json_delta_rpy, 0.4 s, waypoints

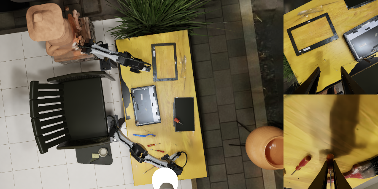R 384 -572 22, -1 0 -100, 44 -90 -1, 14. L 283 142 182, 41 -21 -89, -45 -89 0, 50. Camera 310 -41 1994, -3 0 -100, 99 -13 -3

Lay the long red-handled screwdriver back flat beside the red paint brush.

{"right": {"position": {"x": 1.8, "y": 2.2, "z": -2.1}, "rotation": {"roll": 0.4, "pitch": -0.2, "yaw": 1.0}, "grip": 0.45}, "left": {"position": {"x": -0.1, "y": 0.0, "z": 0.0}, "grip": 0.55}}
